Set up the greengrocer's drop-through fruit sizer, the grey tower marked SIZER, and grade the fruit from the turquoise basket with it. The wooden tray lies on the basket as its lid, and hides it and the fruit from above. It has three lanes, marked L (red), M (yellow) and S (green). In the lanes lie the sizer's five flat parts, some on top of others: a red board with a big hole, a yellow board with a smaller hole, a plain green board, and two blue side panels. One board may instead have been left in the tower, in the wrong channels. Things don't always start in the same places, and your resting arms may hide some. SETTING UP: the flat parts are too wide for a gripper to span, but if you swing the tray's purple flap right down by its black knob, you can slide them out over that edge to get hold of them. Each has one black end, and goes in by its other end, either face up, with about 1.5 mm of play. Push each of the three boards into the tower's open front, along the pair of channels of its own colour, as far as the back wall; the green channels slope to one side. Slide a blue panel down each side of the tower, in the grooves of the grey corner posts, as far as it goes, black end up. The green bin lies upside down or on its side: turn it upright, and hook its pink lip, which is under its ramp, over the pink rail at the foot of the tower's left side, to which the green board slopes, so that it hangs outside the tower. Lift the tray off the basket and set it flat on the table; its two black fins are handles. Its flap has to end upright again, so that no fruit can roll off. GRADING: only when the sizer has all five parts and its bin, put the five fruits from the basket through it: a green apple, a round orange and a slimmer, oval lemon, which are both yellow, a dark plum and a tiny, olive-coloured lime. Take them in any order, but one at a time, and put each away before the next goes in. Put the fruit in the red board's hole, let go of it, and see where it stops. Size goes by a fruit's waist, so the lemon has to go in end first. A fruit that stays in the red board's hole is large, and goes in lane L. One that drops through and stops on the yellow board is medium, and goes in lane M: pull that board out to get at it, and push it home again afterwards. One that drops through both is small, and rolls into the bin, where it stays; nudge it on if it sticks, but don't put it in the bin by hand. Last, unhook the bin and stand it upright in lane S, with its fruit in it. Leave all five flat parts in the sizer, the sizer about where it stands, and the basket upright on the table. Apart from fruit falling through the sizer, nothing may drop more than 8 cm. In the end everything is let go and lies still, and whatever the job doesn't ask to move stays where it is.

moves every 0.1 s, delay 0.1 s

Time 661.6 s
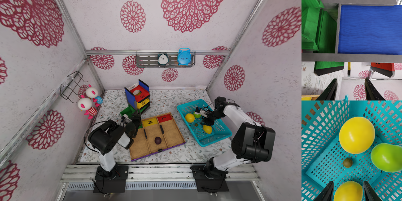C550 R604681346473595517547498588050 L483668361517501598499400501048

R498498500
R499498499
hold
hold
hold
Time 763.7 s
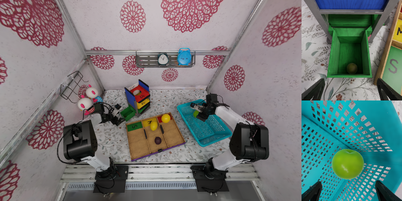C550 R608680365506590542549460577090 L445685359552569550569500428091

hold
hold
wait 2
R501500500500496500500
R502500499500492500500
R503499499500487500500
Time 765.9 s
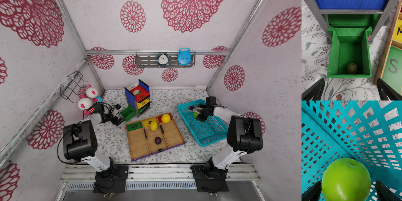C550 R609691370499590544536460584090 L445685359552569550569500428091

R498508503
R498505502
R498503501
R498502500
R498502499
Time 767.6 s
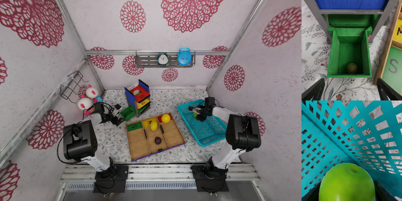C550 R608694371498590543535460585080 L445685359552569550569500428091

R501499501500500500494
R501499501500500500494
R501499501500500500494
R501499501500500500494
R501498501500500500494
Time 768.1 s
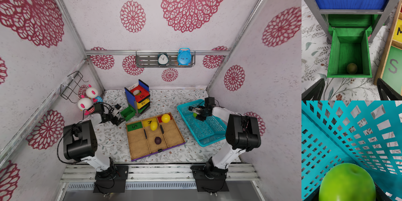C550 R608694371498590543535461585069 L445685359552569550569500428091

R500498501500500500494
R500498501501500500494
R500499501501500500494
R500499501501500500494
R500499501501500500495
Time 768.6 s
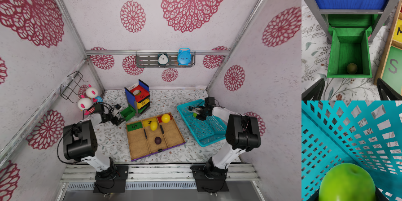C550 R608694371498591542535461585064 L445685359552569550569500428091

R500499501501500500507
hold
hold
hold
hold
hold
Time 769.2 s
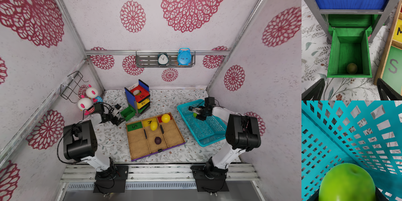C550 R608694371498590543535461585064 L445685359552569550569500428091

hold
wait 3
R500487500502500500500
R500475500504500499500
R499455495504500499500
R498437491503500499500
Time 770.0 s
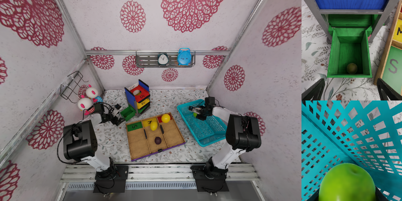C550 R608693371498590543535460585064 L445685359552569550569500428091

R498424492501500500500
R497420493499500501500
R482433490497501505500
R465448485494501510500
R453467482494502513500
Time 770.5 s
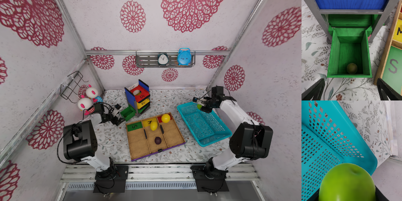C550 R607664373498587549536455582064 L445685359552569550569500428091

R449477484496502514500
R452480487498504514500
R455478492501505514500
R455474495503505515500
R455471498504505515500
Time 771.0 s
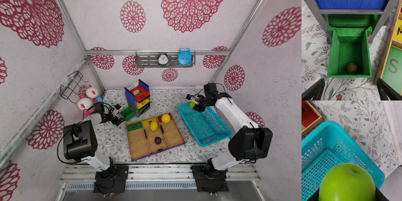C550 R588659369485588545542465584064 L445685359552569550569500428091

R454470499505505515500
R454469501506505515500
R454468502507505515500
R454466503507505515500
R454465504508505515500
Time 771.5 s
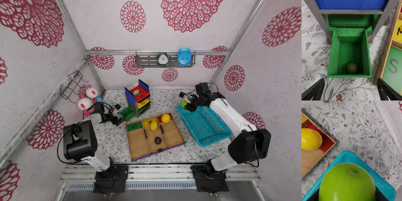C550 R570655367473585546550472582064 L445685359552569550569500428091

R454464505508505516500
R454464505508505516500
R454463506508505516500
R454462506509505517500
R454462506509505517500
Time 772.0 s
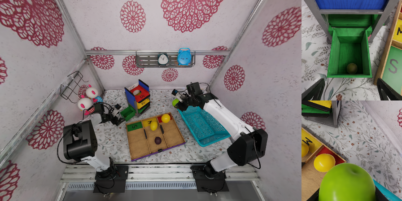C550 R552649366462578549557478579064 L445685359552569550569500428091

R454463507508506517500
R454463507508506517500
R454463509508506516500
R455467510508507516500
R456470512507507515500
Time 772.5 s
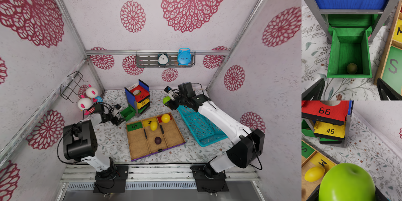C550 R533641365450568553562485577064 L445685359552569550569500428091

R456473512506507515500
R456472513507507515500
R456470513507507515500
R455470515507507515500
R455470519507507515500
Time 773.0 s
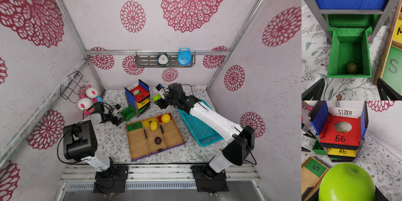C550 R515636365442559556566493575064 L445685359552569550569500428091

R457472520507507514500
R459477525507507512500
R460479530506506510500
R467481530506506508500
R470485533505505506500
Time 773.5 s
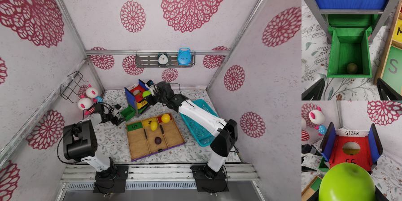C550 R497632371437550560568499573064 L445685359552569550569500428091

R472489534504505505500
R475491532504504504500
R475498531502504502500
R474502531501503500500
R478501527501503500500
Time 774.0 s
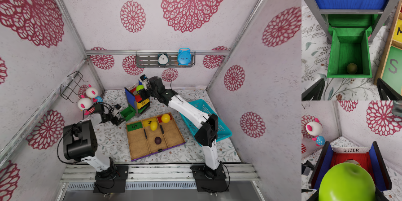C550 R486630383435544563570500572064 L445685359552569550569500428091

R483509521500503499500
R488516516499503497500
R490518513500503498500
R493524509500503498500
R496526506499503498500
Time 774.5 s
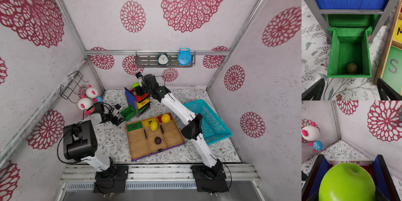C550 R478633390435543563570500572064 L445685359552569550569500428091

R496518506
R496502507504503503500
R496494507506503504500
R496491506506502504500
R497489505506502503500
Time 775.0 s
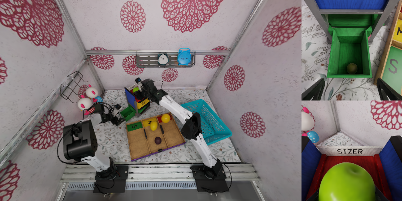C550 R478645391438549561570501571064 L445685359552569550569500428091

R498490505505503503500
R499493505505503502500
R499496505504503502500
R499496504504503502500
R501496502502502501500
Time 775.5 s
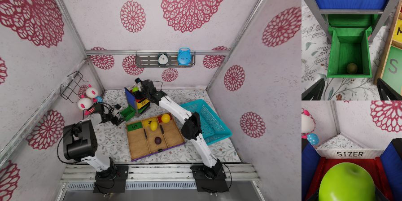C550 R476645392436546562570500571064 L445685359552569550569500428091

R501497501
R501497501
R502497501
R501497501
R501497501
R501497501
R501497501
R501497500
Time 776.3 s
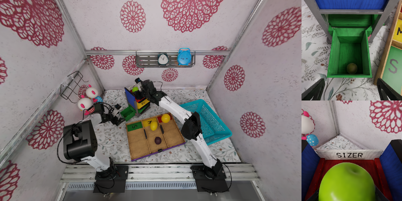C550 R476645393437545563571500571064 L445685359552569550569500428091

R501497500
R501497500
R501498500
R500497500
R500498500
R500497500
R500497500
R500498500
R500498500
R500498500
R500498500
R500498500
R500498500
R500498500
R500498500
R500498500
R500498500501500500518
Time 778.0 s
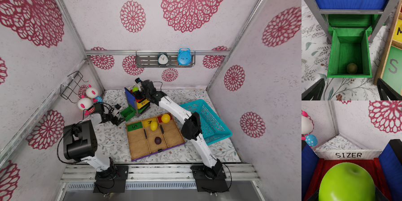C550 R476645393437545564571500570064 L445685359552569550569500428091

R500498500501500500518
R499499498500500501511
R499502499
hold
hold
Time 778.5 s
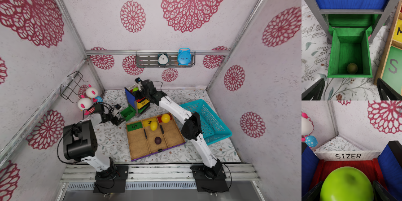C550 R477644393438544565572500569081 L445685359552569550569500428091

hold
hold
hold
hold
hold
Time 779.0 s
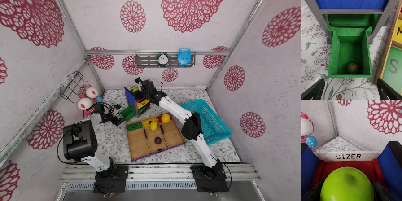C550 R476644393437543565572500569081 L445685359552569550569500428091

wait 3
R500501499500499499495
R500501499500499499495
R500501500500500499494
R501501500500500499494
R501501500500500499494
R501501500500500499494
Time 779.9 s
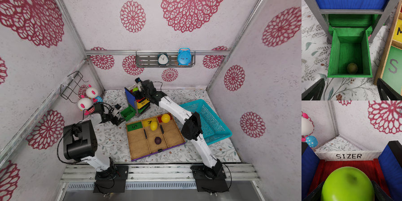C550 R476644393437544565572500570071 L445685359552569550569500428091

R501500500500500500494
R501501501499500500494
R501500500499500500494
R501500501500500500494
R500500500500500500494
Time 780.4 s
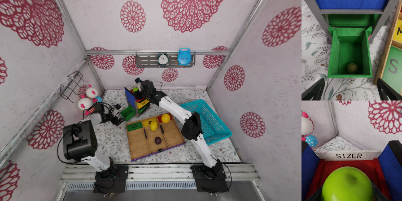C550 R476644393437544565572499570064 L445685359552569550569500428091

R500500500500500500495
R500500500500500500507
hold
hold
hold
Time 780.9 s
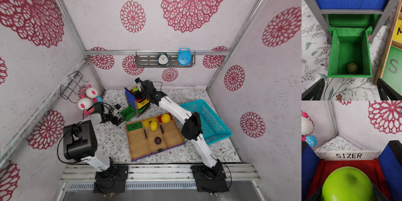C550 R476644393437544565572499570064 L445685359552569550569500428091

hold
R502486498501500502500
R504472496503500503500
R506457493505500505500
R507442491507500507500
R507438491509500509500
R506441493509500509500
R503454495508500507500
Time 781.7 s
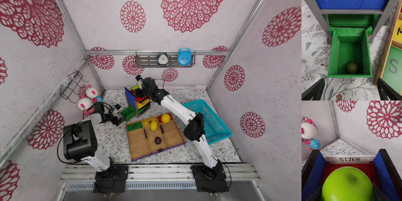C550 R478636390437542565572499570064 L445685359552569550569500428091

R501468498506500506500
R500476500505500505500
R501475500505500505500
R501472498505500505500
R501469497506500506500
R504470494504500504500
R507471492502500502500
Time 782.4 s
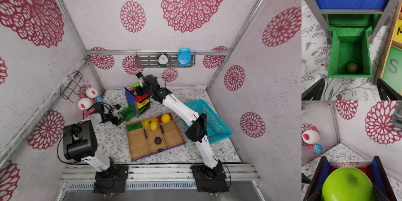C550 R480628389435538566572499570064 L445685359552569550569500428091

R516479483498500499500
R524486475496500497500
R521488477498500498500
R522488475
R522492476502499502500
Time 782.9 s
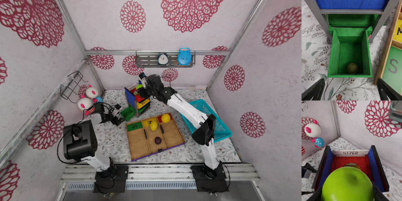C550 R487626381438545564572499570064 L445685359552569550569500428091

R525499473
R524493474504500504500
R524489476505500505500
R523488477506501506500
R522494479505502505500
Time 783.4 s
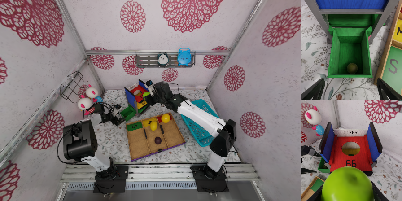C550 R498632369441552562572499570064 L445685359552569550569500428091

R522502480504502504500
R521507482503503504500
R522511484502505503500
R522511485502506503500
R522511485502506504500
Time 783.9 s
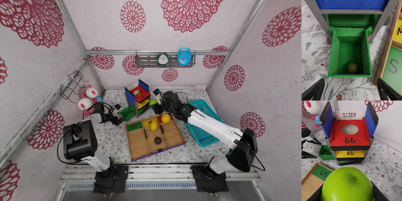C550 R511640356443555561573499569064 L445685359552569550569500428091

R522511485502506504500
R521512484502506503500
R520512484502507503500
R520514484501507503500
R521515484501507503500
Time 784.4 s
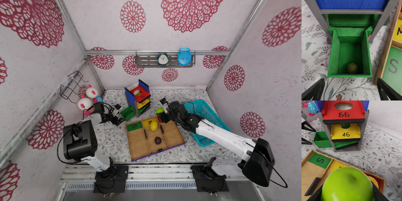C550 R523651347448559562576499565064 L445685359552569550569500428091

R522515484501507503500
R513507492502505503500
R512507492502505503500
R514510490501506503500
R520519483500506502500
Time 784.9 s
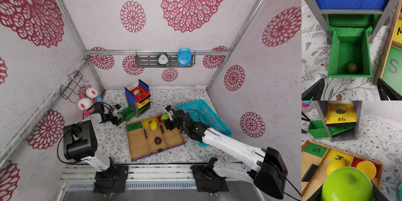C550 R532659339453561563579499561064 L445685359552569550569500428091

R514511490500505502500
R514511491501505502500
R516514489500506502500
R521522483499506501500
R520525484499506501500
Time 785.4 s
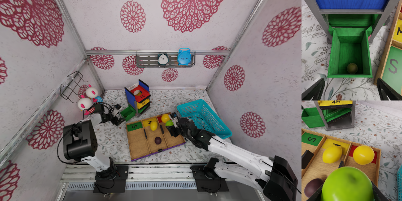C550 R540667331456564563582499558064 L445685359552569550569500428091

R518528487499506501500
R512530493500506501500
R506527498501505502500
R500520504503504503500
R496516508504503504500
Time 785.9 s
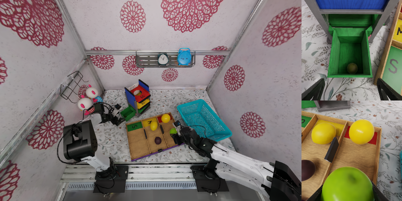C550 R548681324461569562584498555064 L445685359552569550569500428091

R495514509504503504500
R494506508504503505500
R494502508504503505500
R494502508504502505500
R495506507503502504500
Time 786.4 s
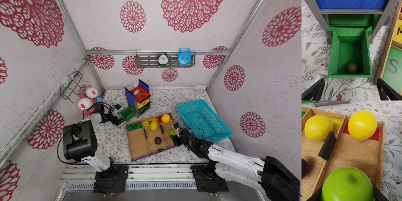C550 R547687324461568562584498554064 L445685359552569550569500428091

R497508506503502503500
R496506506503502503500
R496505506503502503500
R496503506503502503500
R496501506503502503500
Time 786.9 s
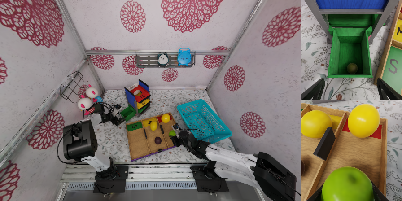C550 R547690324461567563584498554064 L445685359552569550569500428091

R497499505503502503500
R497498505502502503500
R498499504502502502500
R498499504502502502500
R499500504501502502500
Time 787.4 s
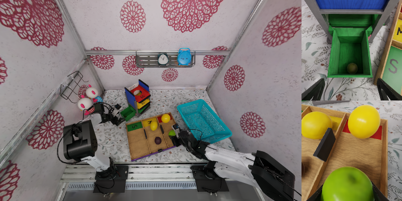C550 R547690325460566564584499554064 L445685359552569550569500428091

R499500503
R500499502
hold
hold
hold
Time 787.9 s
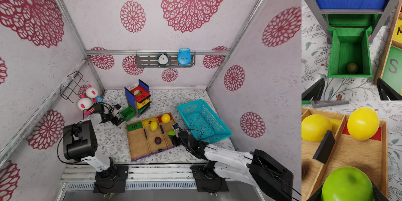C550 R546690326460565565585500553064 L445685359552569550569500428091

hold
R500500500500500499522
R500500500500500499522
R500500500500500499513
hold
hold
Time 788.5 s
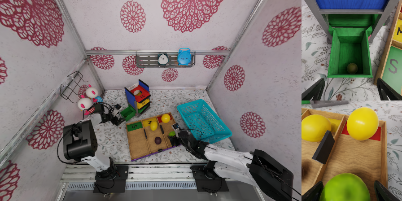C550 R546690326460565565585500552085 L445685359552569550569500428091

hold
hold
hold
R499487501502500502500
R498473502504500504500
R498454502504500504500
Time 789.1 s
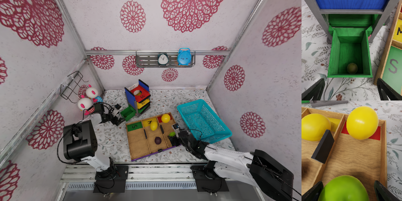C550 R547690326461565565585499552085 L445685359552569550569500428091

R498440502503500503500
R490439508504498503500
R485448513504496502500
R479471519504495501500
R474483523506494502500
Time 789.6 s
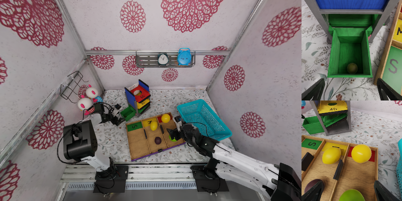C550 R541665330454554570585502553085 L445685359552569550569500428091

R469486525508492505500
R475483520509493506500
R471472524512493509460
R466466527514492511460
R461466532515492512460
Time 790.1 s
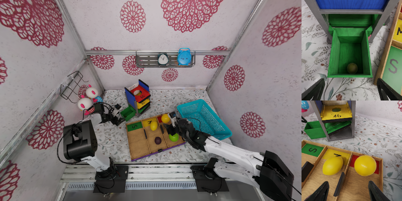C550 R533665338451551570582501557056 L445685359552569550569500428091

R470471524513493510460
R470469523513493511464
R468466525514492511487
R463464531516492512500
R471471523513493510500
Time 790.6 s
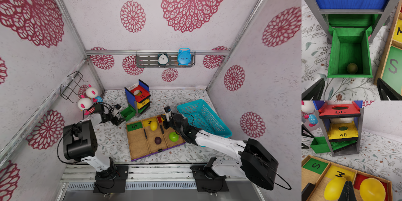C550 R524660346444540572579501561000 L445685359552569550569500428091

R472471522513493510500
R470468524514492510500
R465466530515492511500
R466471529513493509500
R470475525511494507500
